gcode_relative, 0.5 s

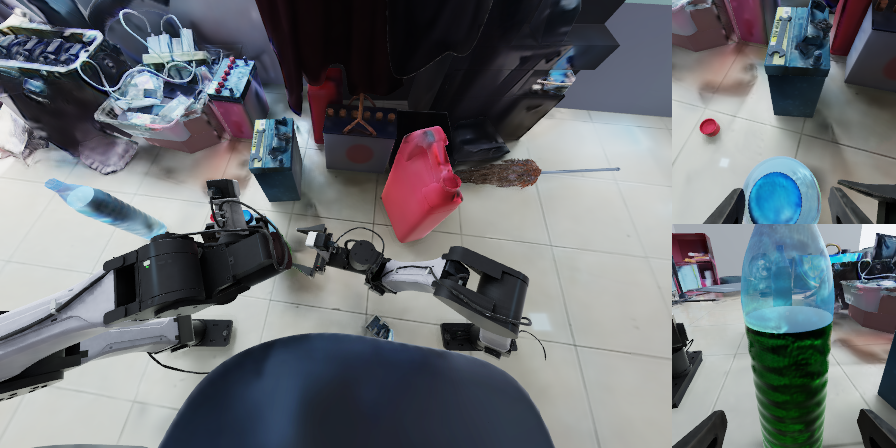R 218 107 158, 23 97 3, 97 -23 -1, 90. L 230 181 305, 79 13 -60, 15 -99 -1, 57. Camera 51 -4 725, 38 1 -92, 1 -100 -1

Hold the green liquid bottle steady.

T2 G91 G1 X-0.7 Y1.3 Z0.0 A-0.2 B0.2 C0.1 S55.9
